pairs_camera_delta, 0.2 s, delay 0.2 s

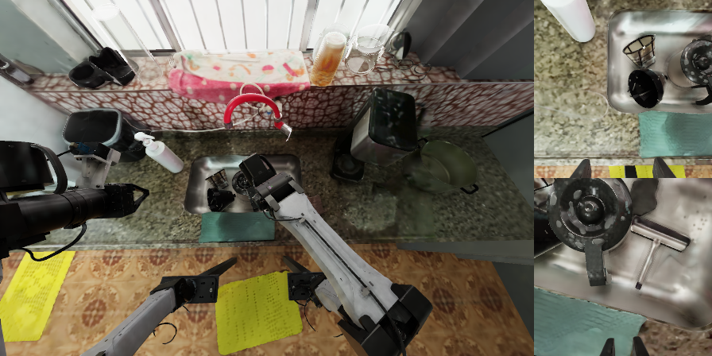R -13 57 541, -12 11 99, 95 -28 14, 14. L -333 40 377, -1 -8 100, 100 -3 1, 45. Camera 675, 1 -38 -92

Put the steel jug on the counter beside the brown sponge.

R: position x=-37 y=+47 z=+81 rotation rx=-2.5 ry=+0.0 rz=-5.1 grip=+39 | L: position x=+0 y=+0 z=+0 grip=-1
